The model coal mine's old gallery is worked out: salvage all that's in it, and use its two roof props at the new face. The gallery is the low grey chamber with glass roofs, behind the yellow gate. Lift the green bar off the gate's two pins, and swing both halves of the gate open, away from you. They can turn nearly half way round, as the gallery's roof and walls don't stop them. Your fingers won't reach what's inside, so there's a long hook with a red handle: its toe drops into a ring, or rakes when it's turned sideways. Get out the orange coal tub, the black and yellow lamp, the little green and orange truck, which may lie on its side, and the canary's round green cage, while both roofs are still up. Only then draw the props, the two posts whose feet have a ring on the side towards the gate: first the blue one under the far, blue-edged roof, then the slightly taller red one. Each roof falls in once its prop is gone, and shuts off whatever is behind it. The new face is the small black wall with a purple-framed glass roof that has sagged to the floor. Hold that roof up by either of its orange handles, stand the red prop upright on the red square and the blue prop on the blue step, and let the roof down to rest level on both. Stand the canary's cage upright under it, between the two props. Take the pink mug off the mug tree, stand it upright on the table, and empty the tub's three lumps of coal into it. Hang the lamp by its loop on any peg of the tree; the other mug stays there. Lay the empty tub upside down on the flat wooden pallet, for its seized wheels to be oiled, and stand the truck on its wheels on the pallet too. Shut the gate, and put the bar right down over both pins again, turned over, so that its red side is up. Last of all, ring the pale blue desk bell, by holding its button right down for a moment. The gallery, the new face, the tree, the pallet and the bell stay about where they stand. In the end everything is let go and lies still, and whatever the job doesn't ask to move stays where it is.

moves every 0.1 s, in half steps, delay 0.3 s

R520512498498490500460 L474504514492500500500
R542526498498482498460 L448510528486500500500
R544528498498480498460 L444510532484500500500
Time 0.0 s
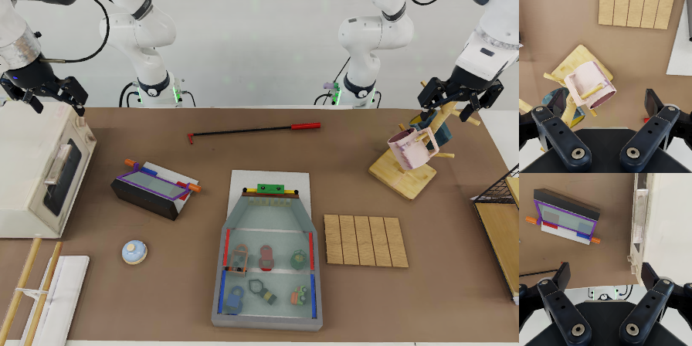C555 R394633379498599514400497506088e400582488 L606634376496600502400496498088e606581494

R554536498498476498462 L432512547480500500500
R558538500496472498476 L428512557476498500500
R564540500494468496488 L422516563472498500500
R552532504496474498500 L438514558476498500500
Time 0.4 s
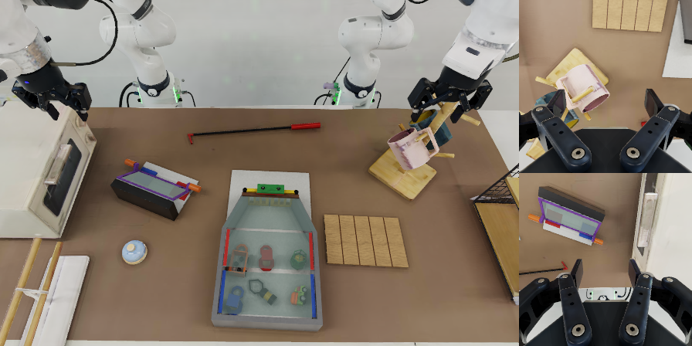C555 R400637378497599513400497498044e401582488 L597635378496600496400496500088e605581501

R552532508496474496500 L436522554476498500500
R554532510494472496500 L434530546474496502500
R562536508494468496500 L426538539470496502500
R550528512494474496500 L440532536476496502500
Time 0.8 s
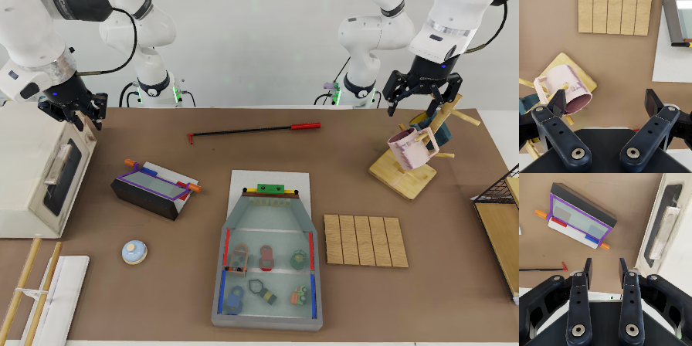C555 R409643377496599512401498485035e402582488 L586637383497599485400497501088e604580512

R554528514494474496500 L440536532476498502500
R556528512494472496500 L438538526474498502500
R562532512494468496500 L430546517470498502500
R550526512494474496500 L444538518476498500500
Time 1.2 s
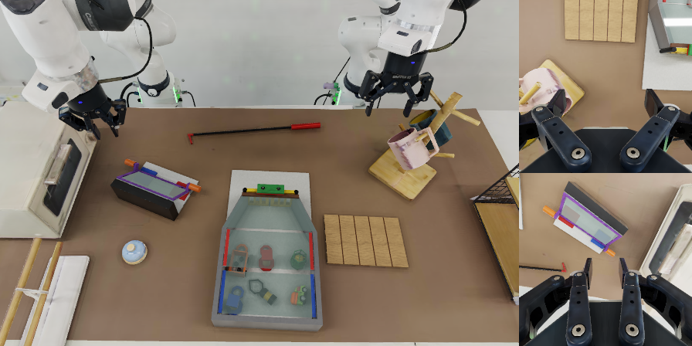C555 R416648376496599510403499474035e403582488 L577642386497597475400497501088e603580520

R552528512494474496500 L446542516476498500500
R554530510494472496500 L448544510474498498500
R562534510494470494500 L442548502470498498500
R550528512496474496500 L458540504476498498500
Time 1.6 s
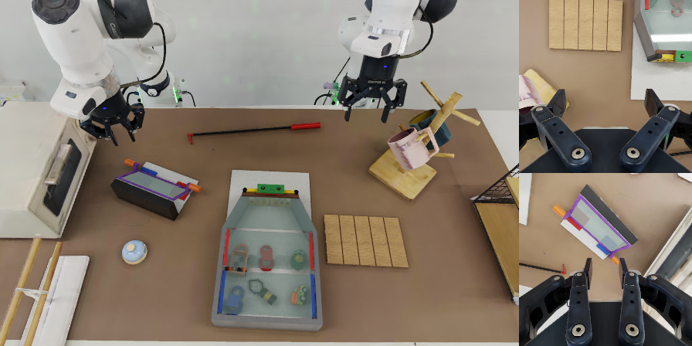C555 R424652376496600508408499462035e405582488 L566649387496594465400496502088e602581525

R554530510496474496500 L458542504474498496500
R556532508496472494500 L456542498472496496500
R564536504496470494500 L448548494470496496500
R552532504496476496500 L460540496476498496500
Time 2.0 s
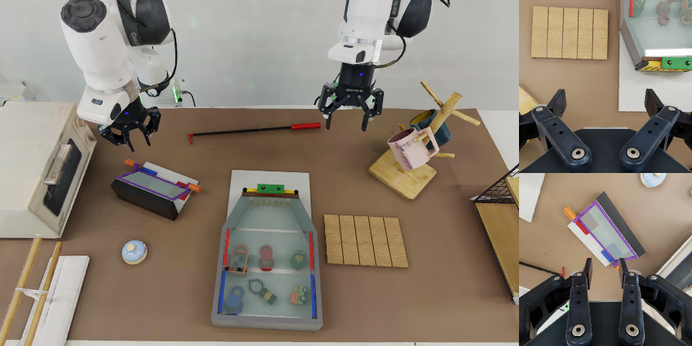C555 R432657376496600506413499450035e406582489 L556656386494589455400495503088e600581526

R556534502496474494500 L458544490476498496500
R558536500496472494500 L456546482474498496500
R566540498496468494500 L444554478472498498500
R556534500498474496500 L454548482478500500500
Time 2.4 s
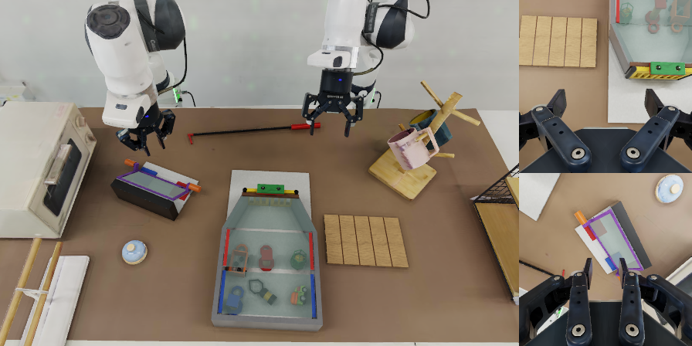C555 R440662377497600504420499440035e407582488 L547662387496583445400497503088e596582526

R558536500498474496500 L452550482478500500500
R560536498498472494500 L450548480476500500500
R566540496496470494500 L440554480472500500500
R554532498496476496500 L454544484478500498500
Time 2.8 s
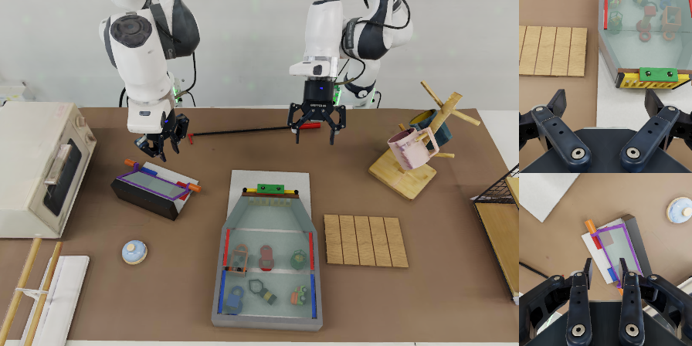C555 R448667376497600502429499430035e408583486 L539670385496576436400498503088e588583523

R536522502498484496500 L456542482476498496500
R516510502500490496500 L456532478472498494500
R504502502498494498500 L448532476466496492500
L462528478470496490500
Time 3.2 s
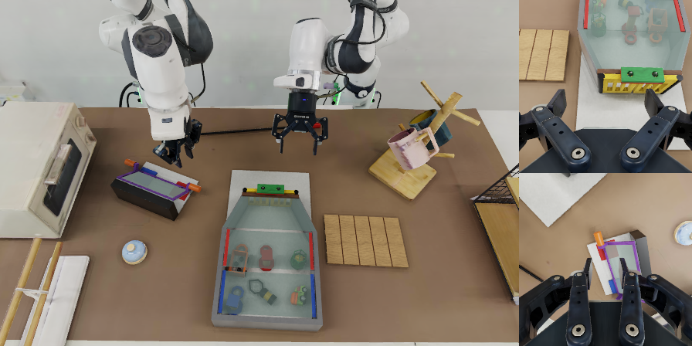C555 R457672376499600501437500422035e410584484 L527680384493570429400495505088e573588520

L470526478470496488500
L474520476470496490500
L472514474472496494500
L474510474476496496500
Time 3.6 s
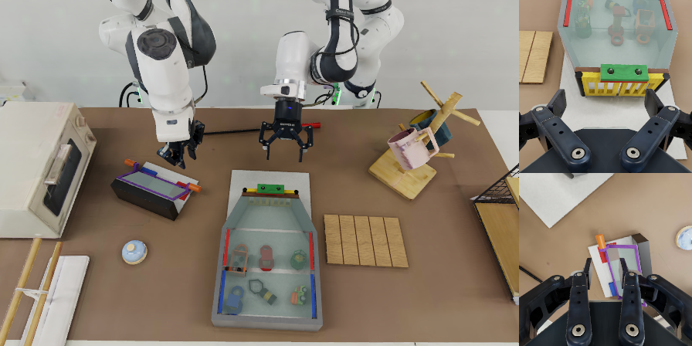C555 R457672376499600500438500422035e410584484 L520686383494564424400496505088e561595522

R500500504 L478508474478496496500
R500498506 L482504474480498498500
R500496506 L482502474482498498500
R500496506 L484500476484498500500
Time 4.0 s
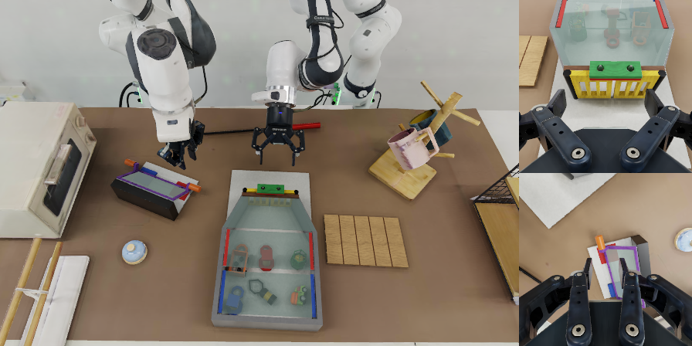C555 R457672375499600500439499421035e410584484 L516690383496558419400499505088e550604526

R500496506 L484500476484498500500
R500496506 L482502478484500500500
R500496506 L486500478486500500500
R500496506 L490498478486500500500
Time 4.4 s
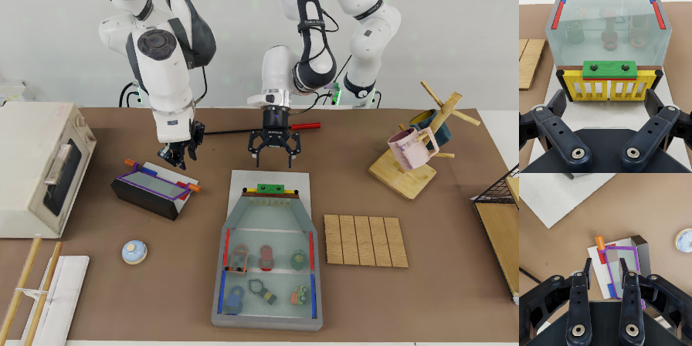C555 R457673375499600500439499421035e410584484 L514692382496555417400500504088e545610528

R500496506 L494494478488498500500
R500496504 L494492480490498500500
R500498502 L494492480490498502500
R502498500 L494492482492498502500
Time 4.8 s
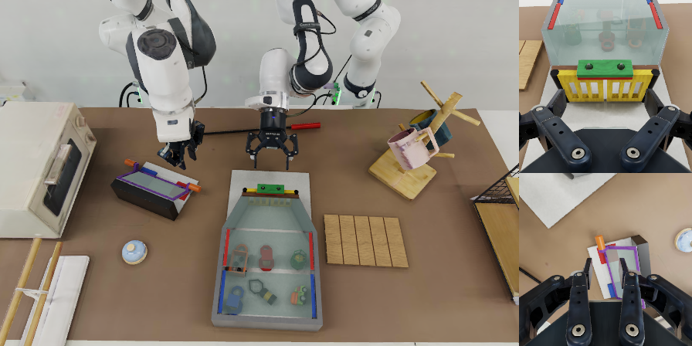C555 R457672376499600500439499421035e410584484 L513693382496554416400500505088e543612528

R502500500 L496492482492498502500
L496494482492498500500
L496494482492498500500
L496494482492498500500
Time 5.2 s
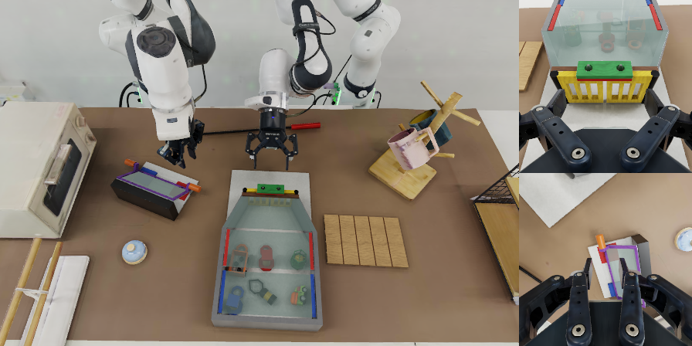C555 R457672376499600500439499421035e410584485 L513692381496553415400500505088e543613529

L496494482492498500500
L496494482492498500500
L496494484492500500500
L498496488492500500500
L498496492
L498498496
L498496498
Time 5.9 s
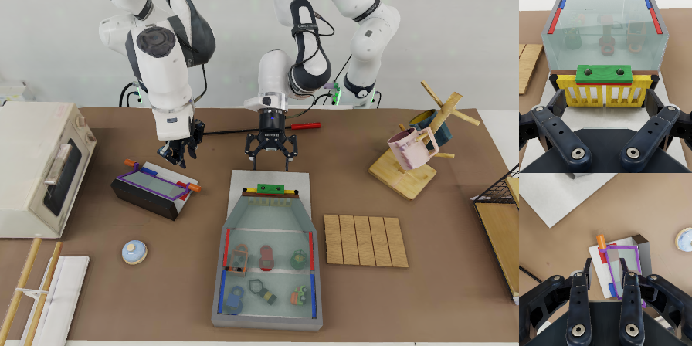C555 R457672376499600500439499421035e410584485 L512692380497551414400500504088e541615529

L498496500
L498496500
L498496500
L498496500
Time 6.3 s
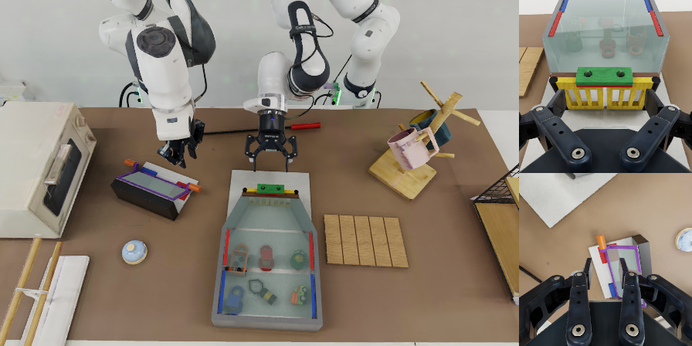C555 R457672376499600500439499421035e410584485 L513692379497550414400501504088e540617529

L498496500
hold
hold
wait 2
L502500486
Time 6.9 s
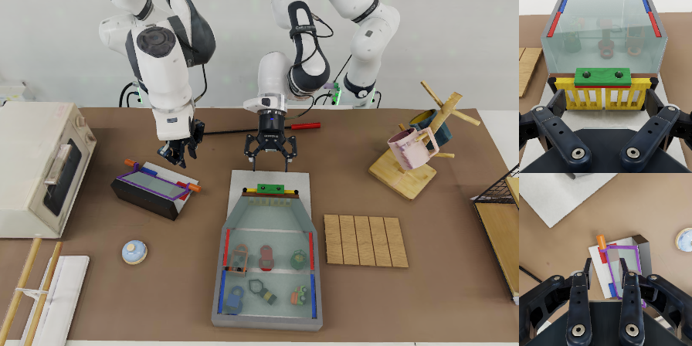C555 R457672376499600500439499421035e410584485 L512692379496550413400500504088e540617529

L502502472
L502502454
L500506444
L496506452
L494506456
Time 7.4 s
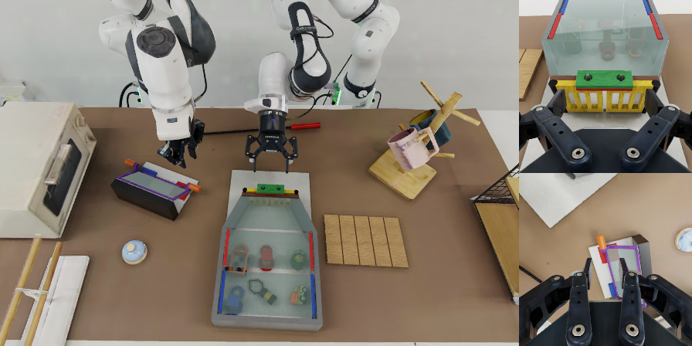C555 R457672376499600500439499421035e410584485 L513692377497550413400500504088e539617527

L490506464
L490506470
L488504478
L490506486
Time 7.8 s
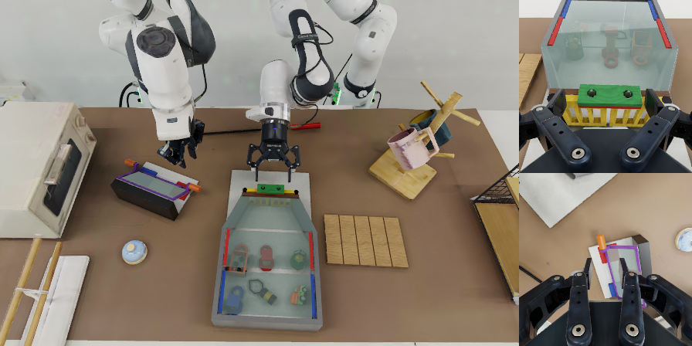C555 R457672376499600500439499421035e410584485 L514693370497550413400498502088e537618520

L490508492
L490508496
L490510498
L490510496
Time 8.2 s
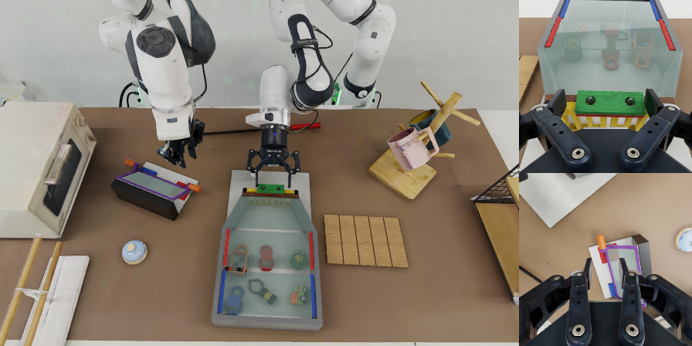C555 R457672376499600500439499421035e410584485 L514695367497550413400499503088e536620517

L490510496
L490504496
L490502496
L490502498
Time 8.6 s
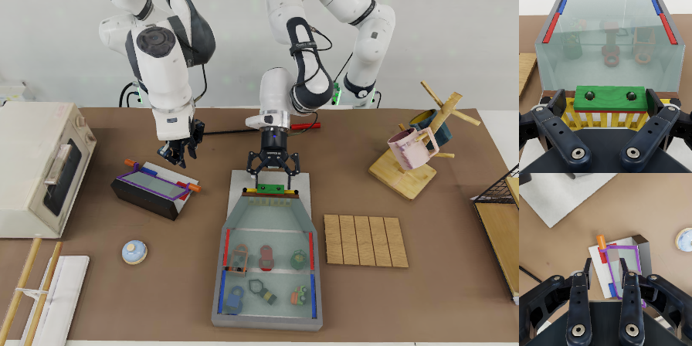C555 R457672376499600500439499421035e410584485 L514697367497550413400500503088e535621517

L490502498
L490502498
L490502498
L490502498
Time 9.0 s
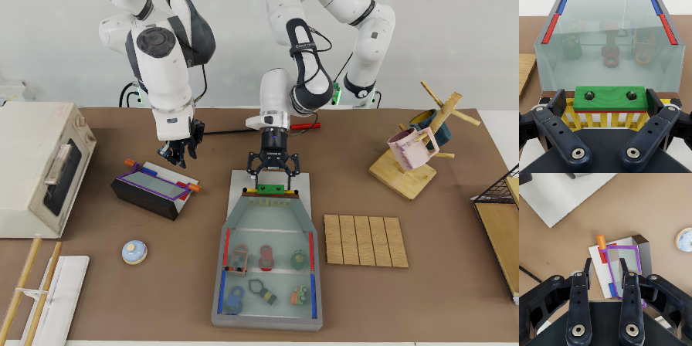C555 R457672376499600500439499421035e410584485 L514697367497550413400500504088e535622517

L492502498
L494502500
L494502500
L496502500
L496504500
L496508500
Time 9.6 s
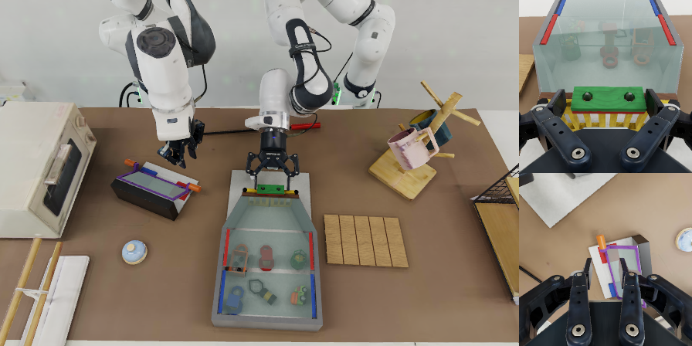C555 R457672376500600500439499421035e410584485 L513697367497549413400500504088e535622517

L496510500
L496514500
L496514500
L496514502
L496514502
L496514504
L496514504
L496514504
L496514504
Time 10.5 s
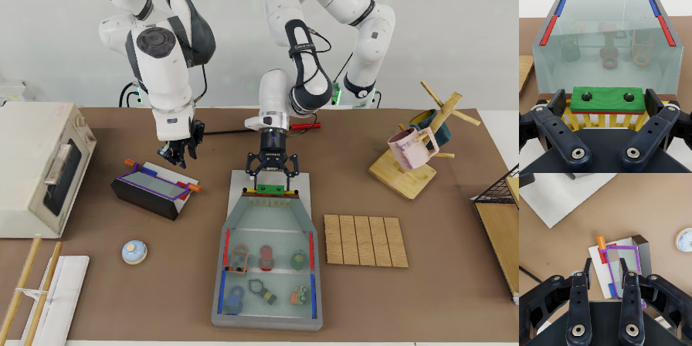C555 R457672376500600500439499421035e410584485 L513697366497549413400500504088e534623517

L496514504
L496514504
L496514504
L496504504
L498494506
L498494506
L498494506
L498494506
L498494506
L498494506
L498494506
L498494506
L500494506
L500494504
L504496504
L504496502
L506498502
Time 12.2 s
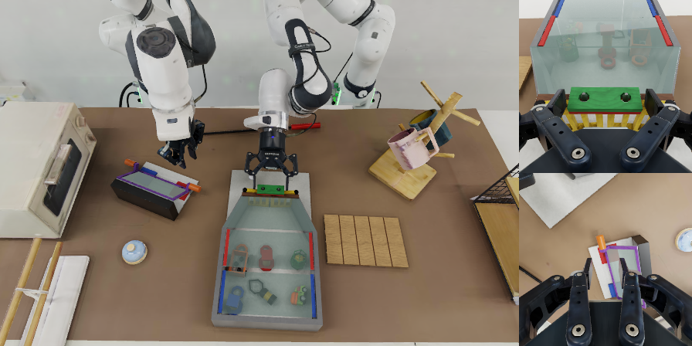C555 R457672376500600500439499421035e410584485 L512696367496549413400500505088e535622517

L506500502
L506500502
L506500500
L506500500
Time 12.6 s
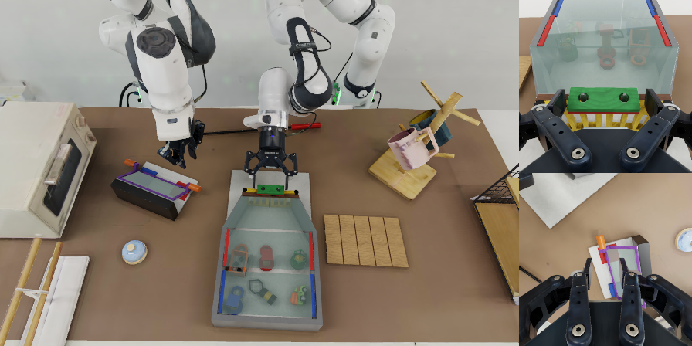C555 R457672376500600500439499421035e410584485 L512696367496550413400500504088e535621517

L506500502
L504500502
L504500502
L504500502
L506500500
L506500500
L504500500
L504500500
L504500500
L504500500500500500460
L504500500500500500460
L504500500500500500460
L504500500500500500460
L504500500500500500460
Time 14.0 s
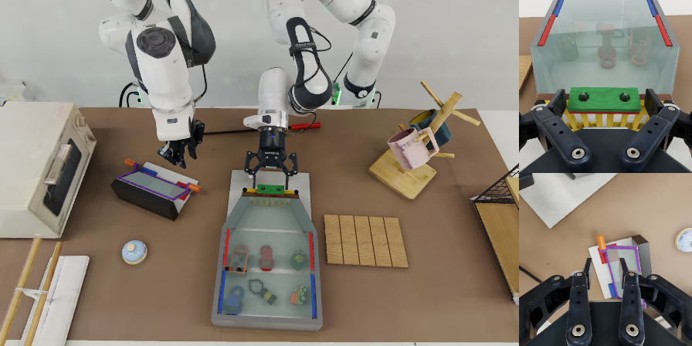C555 R457672376500600500439499421035e410584485 L512696367496550413400500504077e535621517

L504500500500500500460
L504500502
L504500502
L504500502
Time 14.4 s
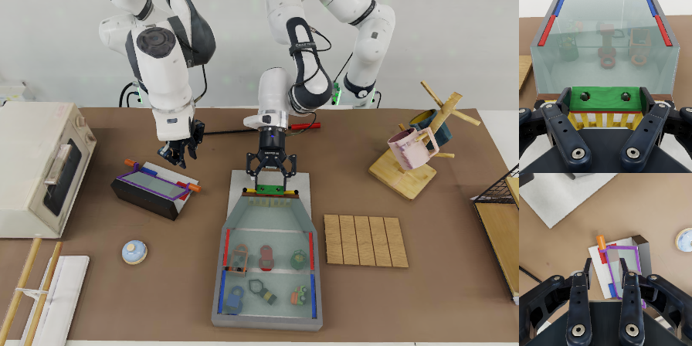C555 R457672376500600500439499421035e410584485 L513696367496550413400500504076e535621517

L504502502
L504502502
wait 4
L500484502
L500468502
L502448508504496502490
L506438514510492506490
L514456526520482516490
L518480540528476524490
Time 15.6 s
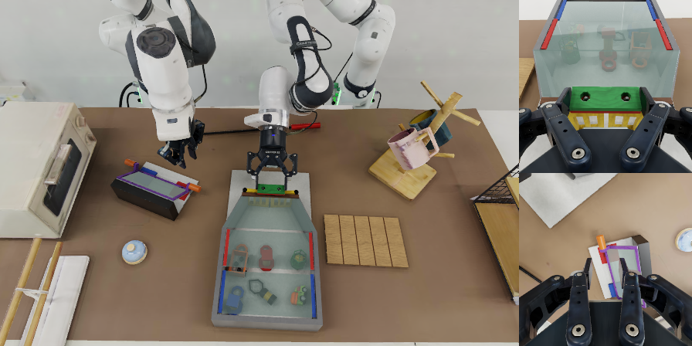C555 R457672376499600500439499421035e410584485 L513693367496549413400500504076e537618518

L520504548536472530490
L522516552538470534490
L520520552538468538490
L518518552538466540490
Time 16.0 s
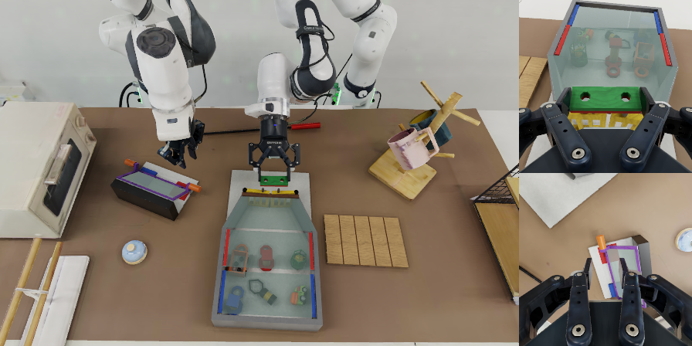C555 R457672376499600500439499421035e410584485 L516686370502556417401493493076e545608518

L516518552536464540490
L514518554536464540490
L514518554536464540490
L512518554536464540490
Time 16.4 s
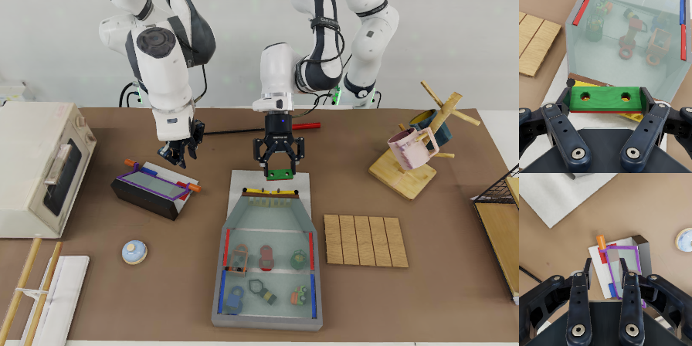C555 R457672376499600500439499421035e410584485 L520688376504569428405480475076e558596515

L512516554536464540490
L510516554536464540490
L508516556536462540490
L506516556536462540490
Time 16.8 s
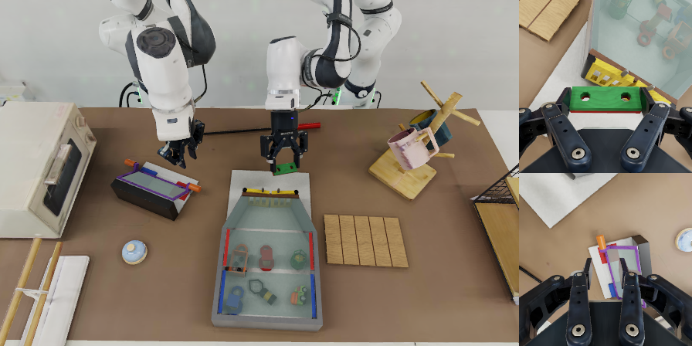C555 R457672376499600500439499421035e410584485 L524690382503580440415470456076e569589513

L504516554536462540490
L504514554534462540490
L504512552534464538490
L504510552534464538490
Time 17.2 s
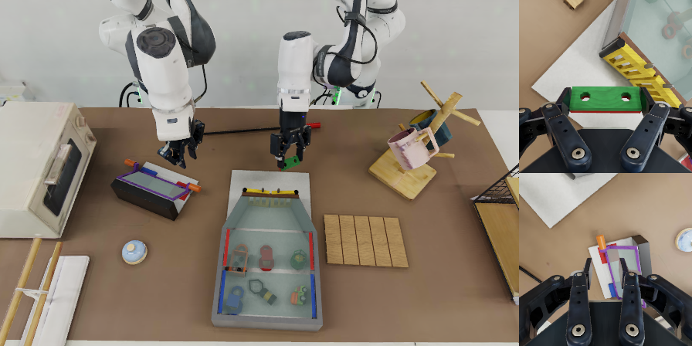C555 R457672376499600500439499421035e410584485 L528692389498589454430466437076e578585511

L504506550534466536490
L504504548532466536490
L502502548530466536490
L502502548530466536490
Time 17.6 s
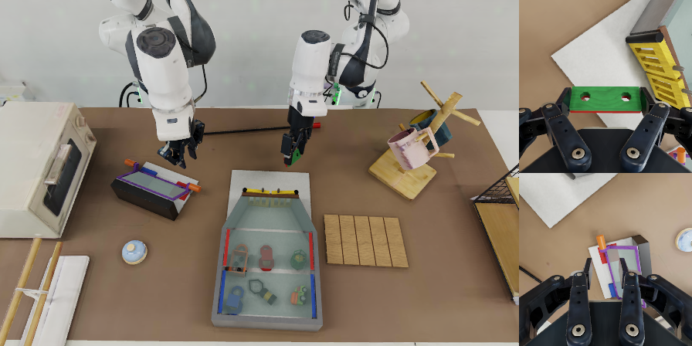C555 R457672376499600500439499421035e410584485 L531695397489594469450468420076e585583510

L504500548530468536490
L506496546530468534490
L508492546528466534490
L506490546528466534490
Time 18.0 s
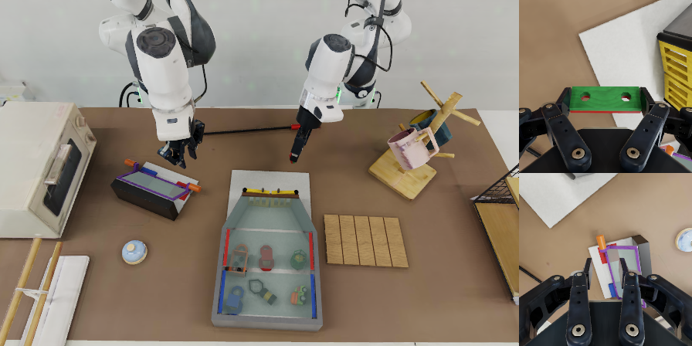C555 R457672376499600500439499421035e410584485 L533698404477596482470475408076e588582511

L508492550526466534490
L510492552526466534490
L516512550522470530490
L522530548516476524490
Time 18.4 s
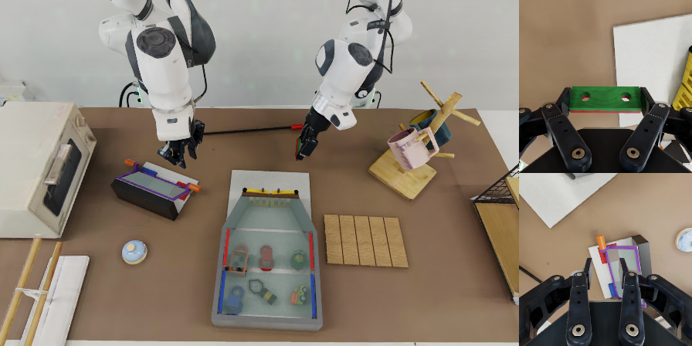C555 R457672376499600500439499421035e410584485 L536701411462592494492490401076e591581511

L516530538510484518490
L516534538504490512490
L512532534500494510490
L504522524496496508490
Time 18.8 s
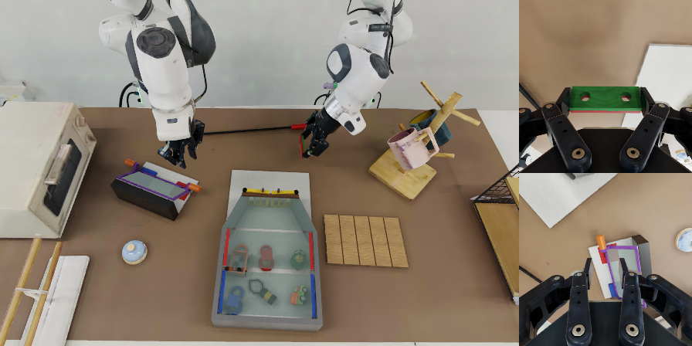C555 R457672376499600500439499421035e410584485 L541707417454589499503500400076e592581512

L504518522496496506490
L502512518494496506490
L502508516494496506490
L498500510494496506490
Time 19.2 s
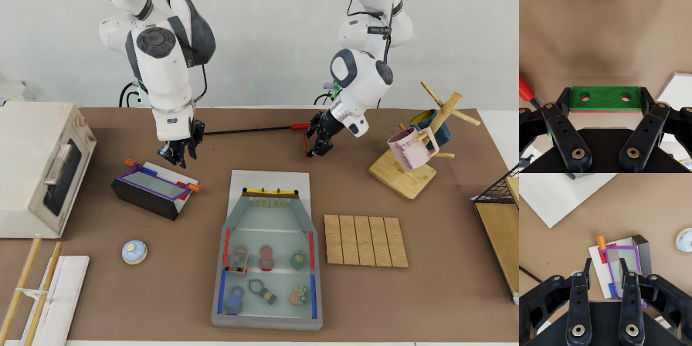C555 R457672376499600500439499421035e410584485 L544714424453588500504502400076e593581512

L494492500494496506490
L490484492494496506490
L488480488494496506490
L486480488494496506490
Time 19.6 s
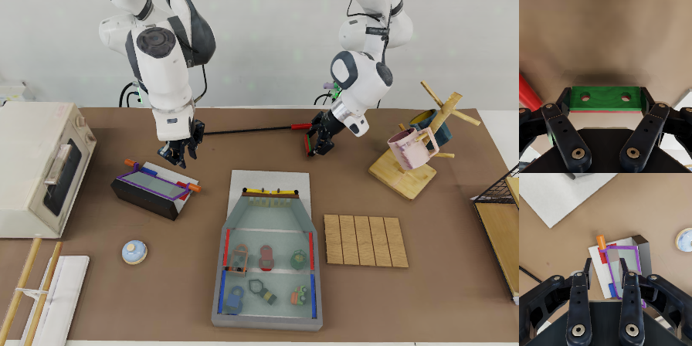C555 R457672376499600500439499421035e410584485 L546717427452588500504503400076e593581512

L486486488494496506490
L486492488494496504490
L486498488494496504490
L484502488494496506490
L482504490494496506490
L482508488496496506490
L482510488496496506490
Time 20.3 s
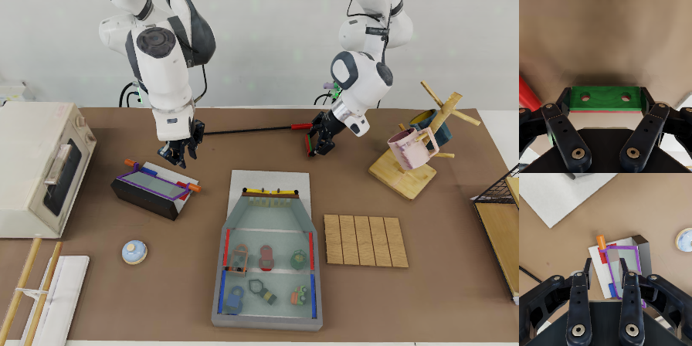C555 R457672376499600500439499421035e410584485 L547718427453588500505502400076e593581512

L482510488496498506490
L482512488496498504490
L484512490
L484512490
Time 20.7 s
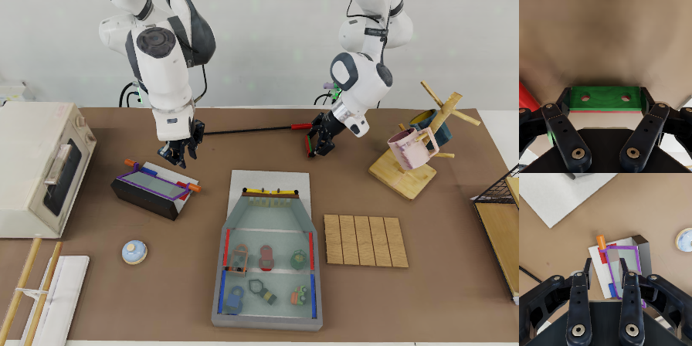C555 R457672376499600500439499421035e410584485 L546719427452588499505501400076e593581511

L484512490
L484512490
L484512490
L484512490
L484512490
L484512490
L484512490
R524510498500498500500 L484512490498496504514
R548518494500496500500 L484512490498496504512
R574528491 L494494490498496504512
